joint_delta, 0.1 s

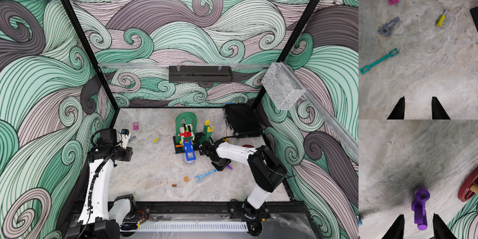R joints 38 101 57 -60 29 8, 238 -222 37, 14 -51 -85, 52 -69 50, 38. L joints 11 58 58 -64 9 17, 234 324 189, 47 -7 -88, -14 -99 0, 34. Camera -126 57 887, 64 0 -76, 0 -100 0

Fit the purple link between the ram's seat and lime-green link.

R500501500500500500496 L500500500500500500501
